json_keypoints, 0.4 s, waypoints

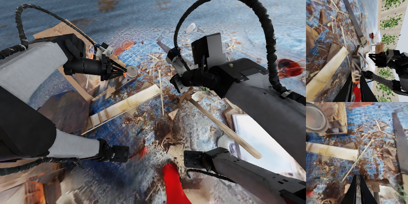R 314 -58 166, 41 47 -78, 69 -72 -7, 10. L 336 157 189, 24 -84 -48, -4 -50 86, 17. Camera 56 1 554, 37 5 -93, 6 -100 -3
{"right": {"points": [264.7, -113.9, 260.1, 303.5, -47.0, 167.1, 323.9, -68.5, 164.9]}, "left": {"points": [307.5, 258.8, 246.1, 335.3, 148.1, 204.5, 336.6, 166.6, 172.6]}}

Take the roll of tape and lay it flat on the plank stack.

{"right": {"points": [331.8, -68.2, 245.1, 355.6, -28.1, 133.5, 368.9, -54.8, 130.8]}, "left": {"points": [317.7, 393.4, 255.7, 391.1, 308.3, 212.6, 386.6, 315.8, 194.6]}}
